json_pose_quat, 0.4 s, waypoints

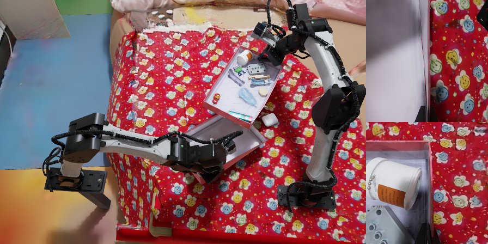R 449 -227 189, 20 51 -83, 90 -44 -5, 2. L 51 -91 85, 15 -56 -82, -80 -56 24, 4. Camera -249 13 1023, 45 3 -89, 7 -100 1
{"right": {"position": [0.449, -0.227, 0.189], "rotation": [0.173, -0.816, -0.501, -0.230], "gripper": 0.002}, "left": {"position": [0.051, -0.091, 0.085], "rotation": [0.230, 0.861, -0.410, 0.195], "gripper": 0.004}}

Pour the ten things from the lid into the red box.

{"right": {"position": [0.451, -0.228, 0.190], "rotation": [0.170, -0.816, -0.501, -0.233], "gripper": 0.000}, "left": {"position": [0.051, -0.102, 0.091], "rotation": [0.253, 0.853, -0.407, 0.206], "gripper": 0.000}}
